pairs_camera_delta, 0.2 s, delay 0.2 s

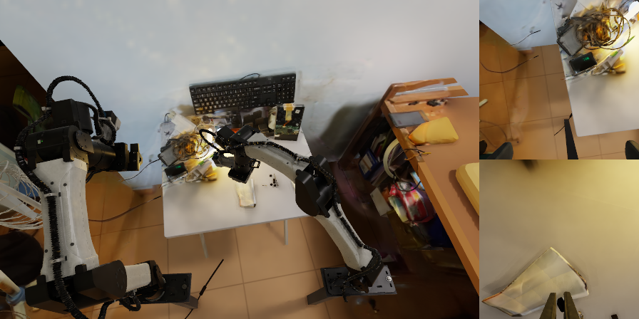R 9 71 919, 0 54 84, 42 -76 49, 7. L -317 4 667, 2 11 99, 100 -5 -1, 94. Camera 848, -2 -56 -83

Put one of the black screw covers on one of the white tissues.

R: position x=-4 y=+8 z=+4 rotation rx=+0.0 ry=+0.4 rz=+0.5 grip=-6 | L: position x=+0 y=+0 z=+0
